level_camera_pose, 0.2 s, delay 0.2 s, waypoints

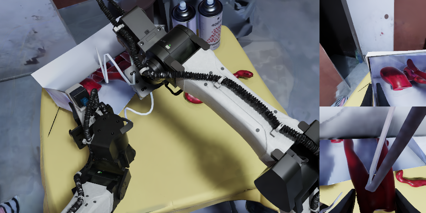R -109 623 384, -32 87 37, 80 3 60, 56. L -277 640 331, -67 11 73, 74 16 66, 6. Camera 861, -11 89 44, 99 12 0
R473656346468587537580503560056 L431660333433511573574516566006

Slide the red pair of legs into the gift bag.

R467660351469588537579503561049 L430660333433510574574516565000
